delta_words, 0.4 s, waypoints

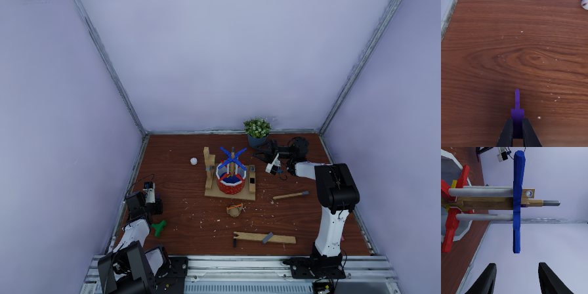R 145 676 527, -100 0 7, 0 -100 0, 48. L -331 847 369, -4 71 70, 100 0 6, 13. Camera 895, -2 77 64, 100 3 0

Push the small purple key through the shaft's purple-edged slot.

R left 13 away 3 tipaway 0 close 17 L right 13 up 47 away 16 tipnear 1 cw 3 tipright 2 close 13
